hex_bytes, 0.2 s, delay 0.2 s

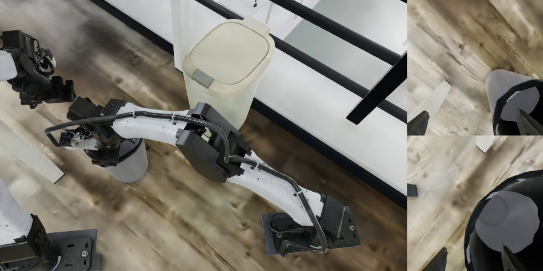R -260 774 323, -35 94 2, -3 -3 100, 58. L -405 714 472, 0 96 29, 100 -3 10, 92. Camera 1080, 3 89 45, 100 -3 0

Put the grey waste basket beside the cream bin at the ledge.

7B17F38C87FD7F9800602800800800800800800000
